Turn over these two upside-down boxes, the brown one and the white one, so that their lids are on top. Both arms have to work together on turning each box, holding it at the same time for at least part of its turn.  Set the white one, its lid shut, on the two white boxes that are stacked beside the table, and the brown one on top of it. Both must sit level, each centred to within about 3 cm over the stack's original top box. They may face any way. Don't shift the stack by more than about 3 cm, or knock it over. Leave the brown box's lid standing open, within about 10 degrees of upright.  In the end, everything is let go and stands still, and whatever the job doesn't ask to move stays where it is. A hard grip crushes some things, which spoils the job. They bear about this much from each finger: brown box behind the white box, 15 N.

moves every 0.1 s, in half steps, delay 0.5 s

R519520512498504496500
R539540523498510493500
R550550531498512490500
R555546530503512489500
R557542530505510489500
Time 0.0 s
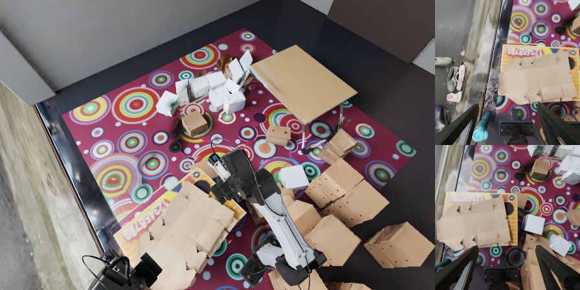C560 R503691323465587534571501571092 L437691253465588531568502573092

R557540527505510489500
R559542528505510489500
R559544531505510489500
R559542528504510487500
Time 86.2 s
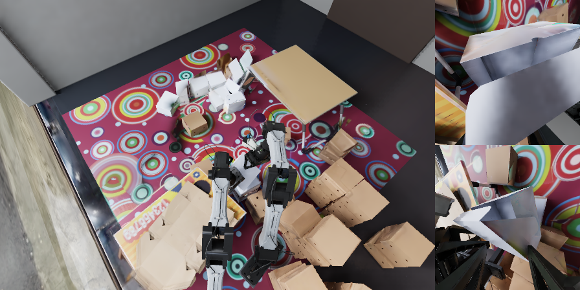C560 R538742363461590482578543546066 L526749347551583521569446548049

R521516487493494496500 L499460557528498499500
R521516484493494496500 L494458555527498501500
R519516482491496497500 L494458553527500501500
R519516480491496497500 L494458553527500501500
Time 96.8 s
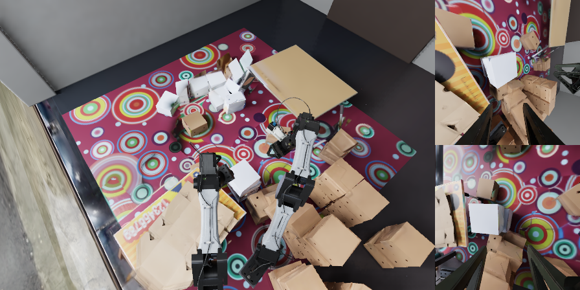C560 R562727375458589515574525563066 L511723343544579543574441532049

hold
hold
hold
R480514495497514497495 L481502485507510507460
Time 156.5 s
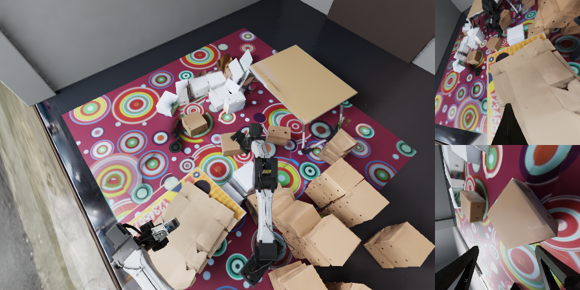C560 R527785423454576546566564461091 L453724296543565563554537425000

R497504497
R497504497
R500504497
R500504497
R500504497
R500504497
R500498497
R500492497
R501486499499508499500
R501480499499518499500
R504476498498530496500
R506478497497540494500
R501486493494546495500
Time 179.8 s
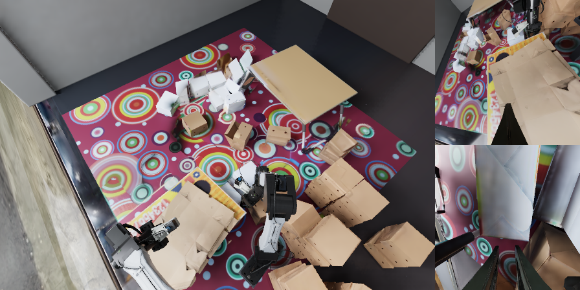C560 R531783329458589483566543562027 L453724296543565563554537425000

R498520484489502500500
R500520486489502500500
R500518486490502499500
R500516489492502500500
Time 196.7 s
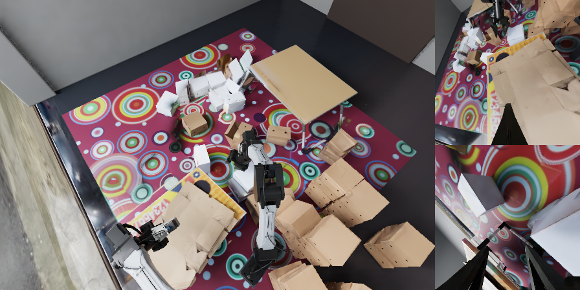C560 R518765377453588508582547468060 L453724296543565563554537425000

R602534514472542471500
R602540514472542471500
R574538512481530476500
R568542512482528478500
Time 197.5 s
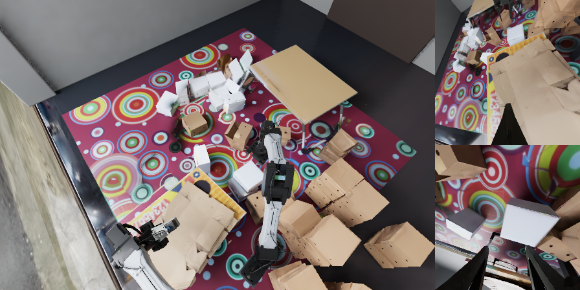C560 R545759381475597503571520433060 L453724296543565563554537425000

R535548503490514488500
R533548503490512488500
R531548502491512489500
R530548503491510489500
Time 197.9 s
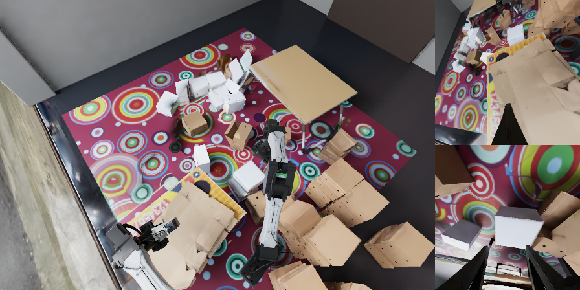C560 R553761382482598498565511425060 L453724296543565563554537425000

R528546502490510490500
R528550502490510490500
R527548504491510489500
R523542502493508490500
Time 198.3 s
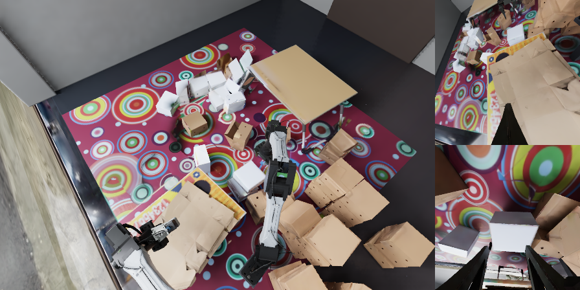C560 R556763382484599496562507421060 L453724296543565563554537425000

R520536502494506492500
R517534502494506492500
R517534502494506492500
R517534502494506492500
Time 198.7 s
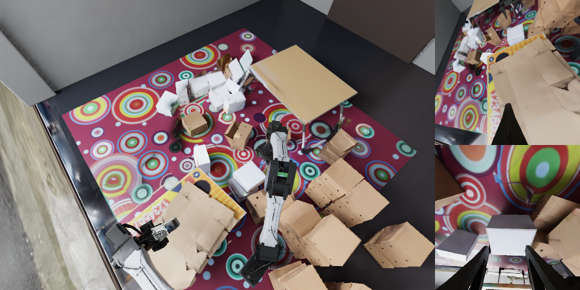C560 R558766382486599495560504420060 L453724296543565563554537425000

R517534502494506492500
R514530502494506495500
R510516504497504494500
R506504505
R502496504
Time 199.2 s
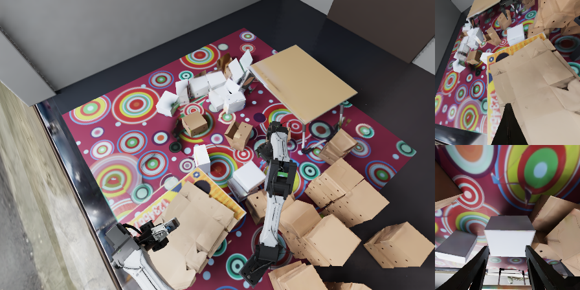C560 R559766382486599494559503419060 L453724296543565563554537425000

hold
hold
hold
hold
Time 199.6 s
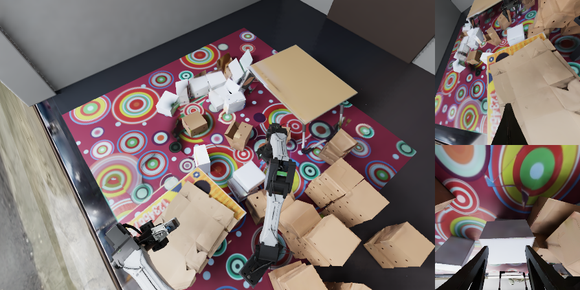C560 R561771381489599491557499418060 L453724296543565563554537425000

R499528504501494501500
R497560509501488501500
R497558500496488502500
R492568482489490503500
R492566482493492502500
R491558483496494502500
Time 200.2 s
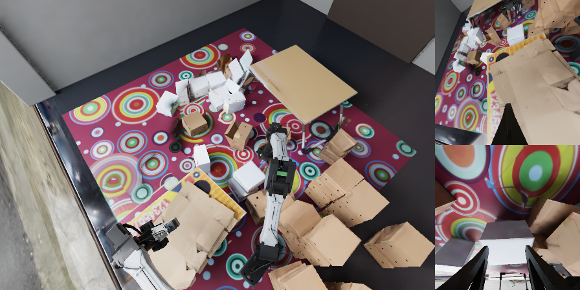C560 R561771382490599492557499418060 L453724296543565563554537425000

R485556469492494503500
R481544465489494503500
R478530465490494502500
R472522463492498503500
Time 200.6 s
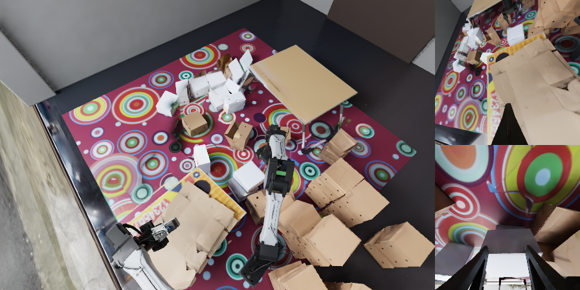C560 R562778385490599494558501419060 L453724296543565563554537425000

R466514460493500502500
R462500461496504502500
R462482470501508501500
R465466475504510501500
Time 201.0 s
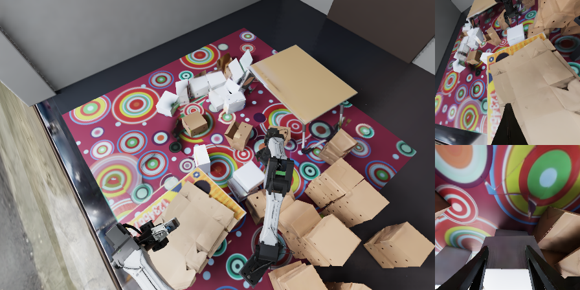C560 R562784384491599495559501419060 L453724296543565563554537425000

R465460478504510501500
R465464478504510501500
R464470477504510501500
R468472478503508503500
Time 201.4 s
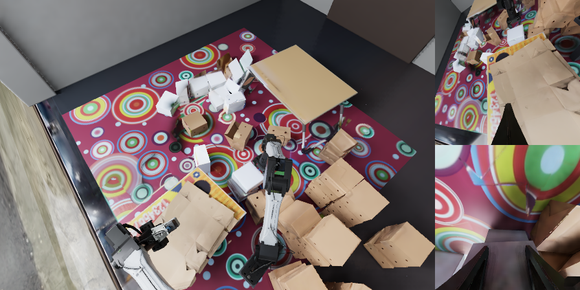C560 R559791378490599489557497418060 L453724296543565563554537425000

R471472481503506503500
R476472488503504503500
R479472494
R487468502
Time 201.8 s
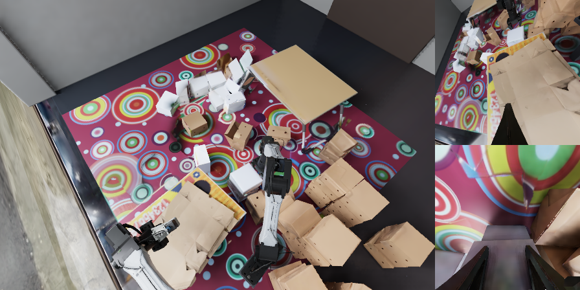C560 R556790375490599491553497415060 L453724296543565563554537425000

R496464504504498504500
R503440511506498503500
R507418515507498504500
R505388521510496504500
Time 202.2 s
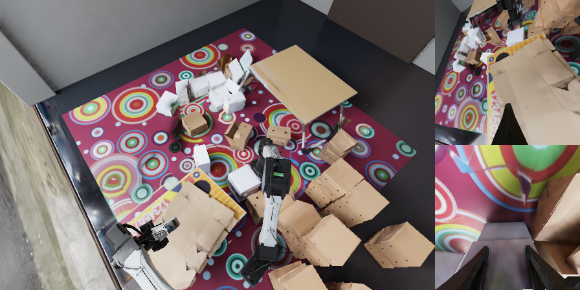C560 R554790372490599490549496413060 L453724296543565563554537425000

R503368523511496503500
R501390523514496502500
R499426521516496501500
R496458507510496504500
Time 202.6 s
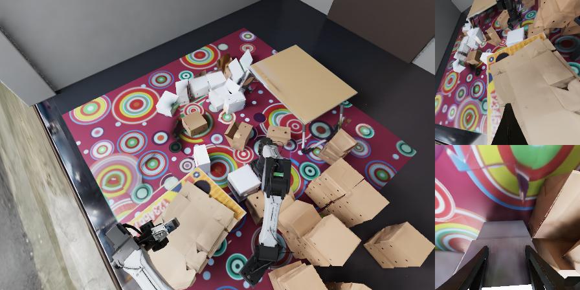C560 R554788371490599488549494413060 L453724296543565563554537425000

R496470499506496503500
R496470499506496503500
R496470499506496503500
R496474499504496504500
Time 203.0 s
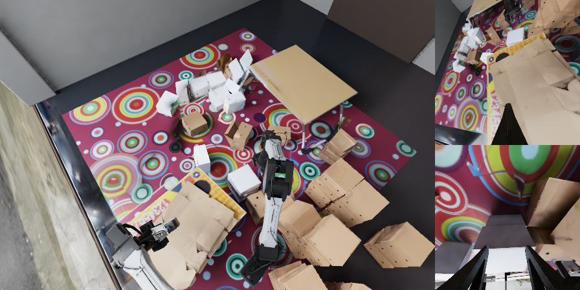C560 R555775374490599490548496413060 L453724296543565563554537425000

R496482496
R497496492
R498504493
R498506493
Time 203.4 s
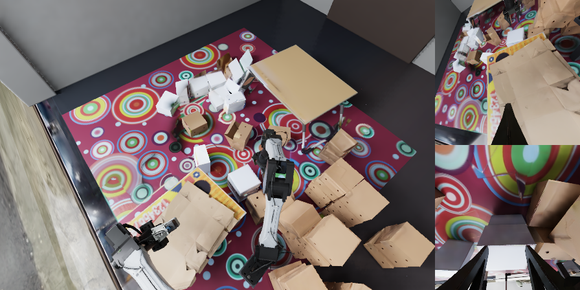C560 R555773375490599492549497413060 L453724296543565563554537425000

R500504497
R500504497
hold
hold
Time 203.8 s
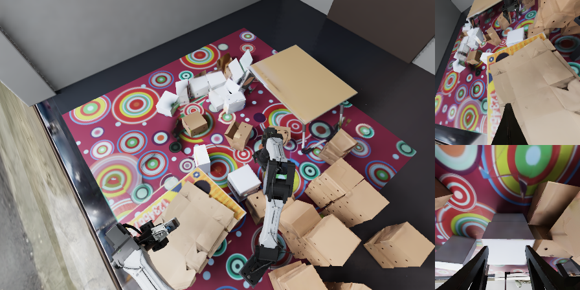C560 R555770375489599494550500414060 L453724296543565563554537425000

R482486513506488497533
R462472525511476494533
R446458540518464492516
R429446551524456489500
R424444557528454488500
R427448557531454488500
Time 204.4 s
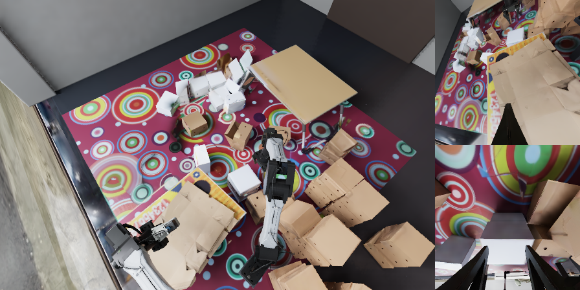C560 R555770375489599493551500414068 L453724296543565563554537425000

R425460553532456486500
R422468553532456486500
R418478540528456485500
R417490529524456487500
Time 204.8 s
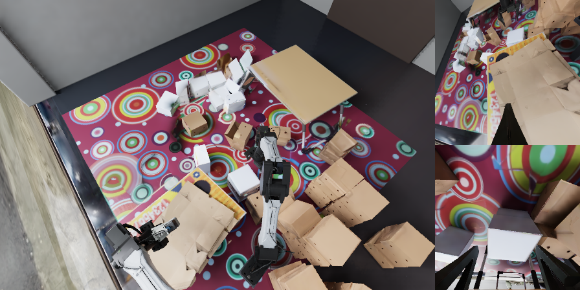C560 R546767377491599496564503423092 L453724296543565563554537425000

R419498525522456485500
R419500522522456485500
R419498522522456485500
R417496521522456485500
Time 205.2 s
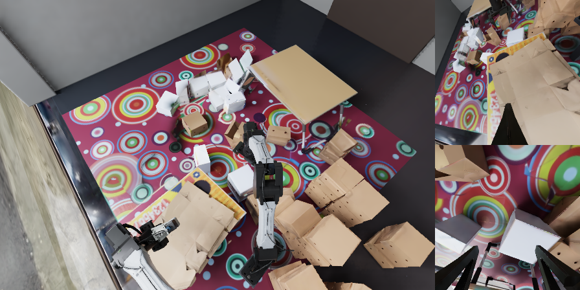C560 R534763384494599509579510440092 L453724296543565563554537425000

R417496524524456487500
R416500522522456485500
R416508519522456485500
R416514519522456485500
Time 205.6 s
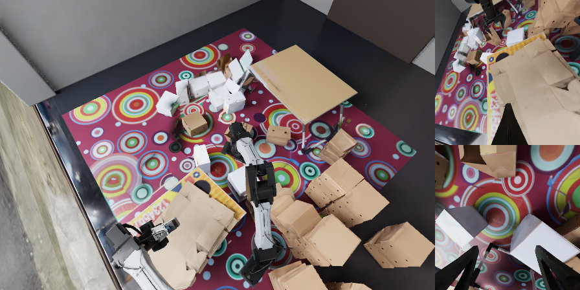C560 R520763388495598520591512461092 L453724296543565563554537425000

R417528515521456484500
R418540511518456481500
R424556505515460481500
R436568500509464481500
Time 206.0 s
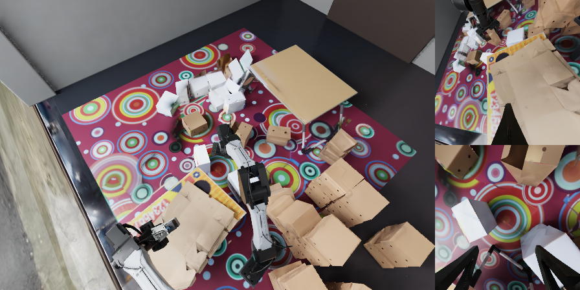C560 R507762392494595531598512484092 L453724296543565563554537425000

R449574496505470483500
R470566494501480484500
R473560494498488487500
R473556496498494490500
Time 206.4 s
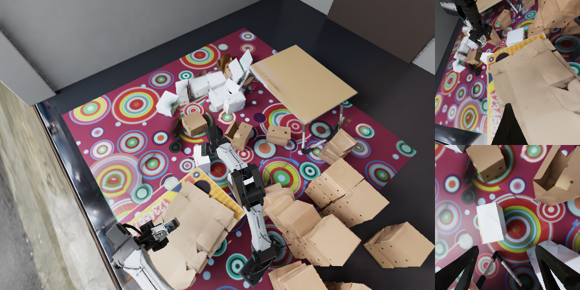C560 R493760396488589543599509508092 L453724296543565563554537425000

R469554498498496493500
R468546502500498494500
R466536507
R466530512
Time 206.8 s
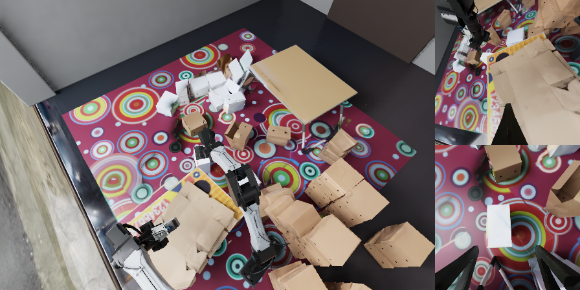C560 R486764396486588546597504522092 L453724296543565563554537425000

R465528514
R466528512
R472528509
R478526509
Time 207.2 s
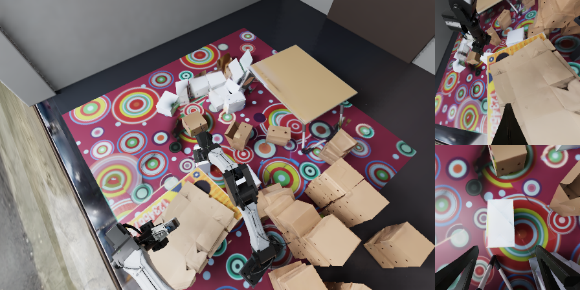C560 R484769394488589544597501524092 L453724296543565563554537425000

R480522509
R482522510
R482522508
R483524506
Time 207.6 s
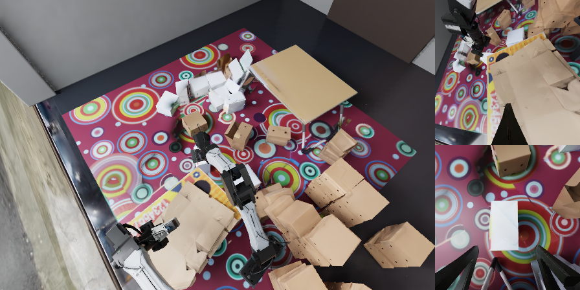C560 R481770395488589545597501525092 L453724296543565563554537425000

R486522503
R490512505
R496500507
R499494507
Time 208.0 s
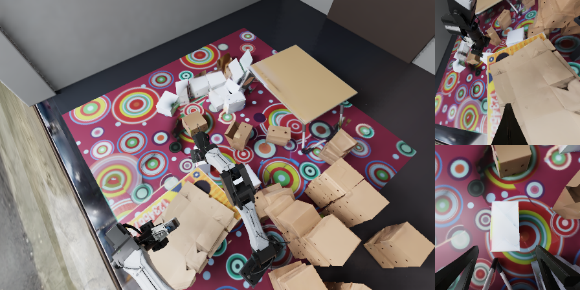C560 R481770395488588545597501525092 L453724296543565563554537425000

R499496504
hold
hold
hold
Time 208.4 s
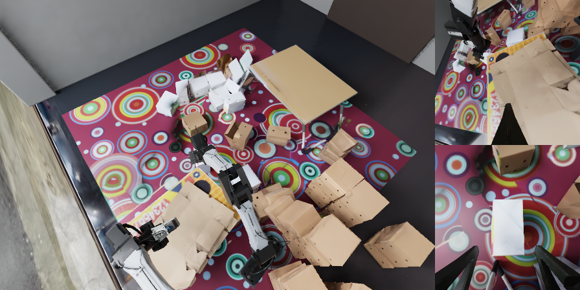C560 R479773395489589544597500525092 L453724296543565563554537425000

hold
R504514501497492511500
R507528504494486524500
R514548494487480531500
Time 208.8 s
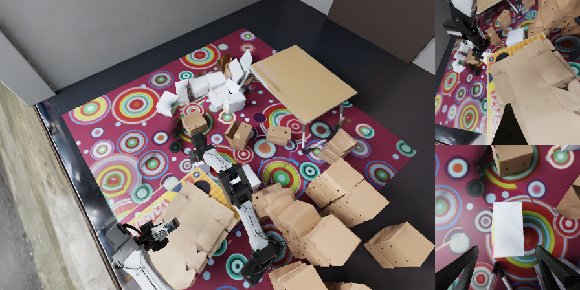C560 R479773396489588545597500524092 L453724296543565563554537425000

R528566482480476533500
R521566484481480523500
R508564480482482513500
R500558483486486506500
R491546492492488503500
R492530503497492503500
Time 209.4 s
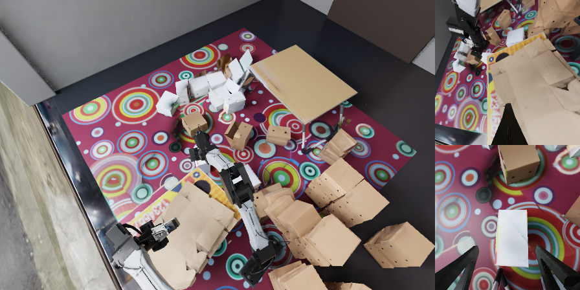C560 R477773400476585547595511528092 L453724296543565563554537425000

R492518509500494503500
R486510506500494503500
R482508499500494503500
R477508495499494501500
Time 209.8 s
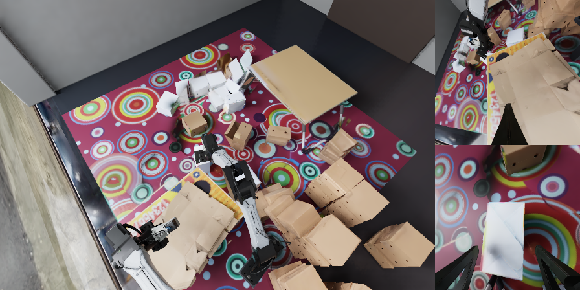C560 R481783399469586540593520531092 L453724296543565563554537425000

R474508489497494503500
R479508491497496500500
R486512492
R493518499500502492500
